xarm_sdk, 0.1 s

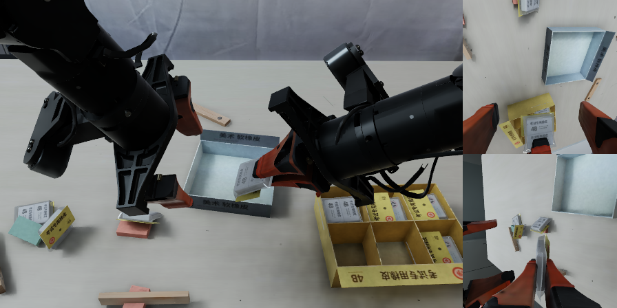R 286 -44 156, 22 76 -61, -5 -62 -78, 8. L 289 48 165, 24 -38 -89, 96 -6 28, 82. Camera -11 -12 476, 71 2 -71, 2 -100 -1
right.set_servo_cartesian([285.9, -44.3, 156.4, -128.2, -5.7, -12.1])
right.set_gripper_position(65)
left.set_servo_cartesian([288.6, 47.6, 164.9, 162.4, 20.3, 80.3])
left.set_gripper_position(698)

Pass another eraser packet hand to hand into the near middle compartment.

right.set_servo_cartesian([272.6, -80.3, 165.5, -127.6, -9.2, -7.3])
right.set_gripper_position(0)
left.set_servo_cartesian([284.6, 92.4, 144.7, 165.6, 13.7, 79.7])
